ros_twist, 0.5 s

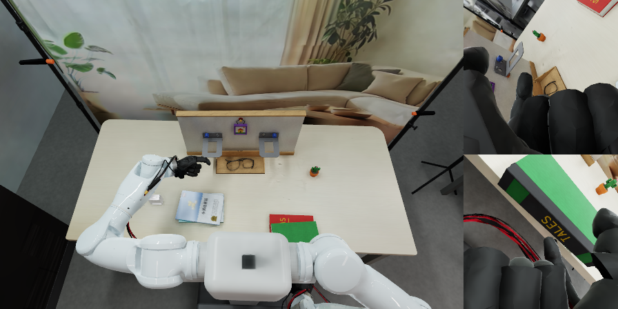R 73 -216 85, 100 -8 2, -1 9 100, 50, tips -18 -123 198, -14 -181 195, -20 -127 109, -5 -129 101, 11 -124 92. L 442 154 252, 16 -96 22, 16 -20 -97, 36, tips -29 113 191, -29 158 187, -34 122 110, -15 126 104, -3 128 97. Camera -146 24 1277, 52 2 -85, 1 -100 -2

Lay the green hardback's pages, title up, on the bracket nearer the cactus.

right_twist: {linear: {x: 0.021, y: -0.022, z: -0.061}, angular: {x: 0.14, y: -0.06, z: 0.13}}
right_gripper: {position: 0.053}
right_thumb: {thumb_x: 0.000, thumb_y: 0.000, thumb_z: 0.000}
right_index: {index_x: 0.000, index_y: 0.000, index_z: 0.000}
right_middle: {middle_x: 0.000, middle_y: 0.000, middle_z: 0.000}
right_ring: {ring_x: 0.000, ring_y: 0.000, ring_z: 0.000}
right_little: {little_x: 0.000, little_y: 0.000, little_z: 0.000}
left_twist: {linear: {x: -0.029, y: 0.014, z: 0.007}, angular: {x: -0.28, y: 0.20, z: 0.14}}
left_gripper: {position: 0.040}
left_thumb: {thumb_x: 0.000, thumb_y: 0.000, thumb_z: 0.000}
left_index: {index_x: 0.000, index_y: 0.000, index_z: 0.000}
left_middle: {middle_x: 0.000, middle_y: 0.000, middle_z: 0.000}
left_ring: {ring_x: 0.000, ring_y: 0.000, ring_z: 0.000}
left_little: {little_x: 0.000, little_y: 0.000, little_z: 0.000}
